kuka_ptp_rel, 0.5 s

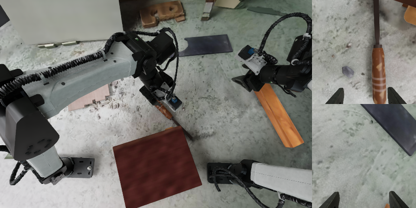R joints -16 93 58 -31 -28 -66, 364 -332 100, 47 35 -81, 78 -60 19, 63. L joints -45 122 99 -60 27 92, 257 -47 91, -25 -39 -89, -69 71 -12, 57. Camera 94 -28 597, 27 2 -96, 3 -100 -1

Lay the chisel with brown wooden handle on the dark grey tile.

R: PTP_REL {A1 -11.54, A2 -2.86, A3 -2.66, A4 -2.97, A5 -1.93, A6 -0.97}
R: GRIP(71.7)
L: PTP_REL {A1 -0.02, A2 0.20, A3 -0.08, A4 0.09, A5 0.12, A6 -0.22}
L: GRIP(57.2)
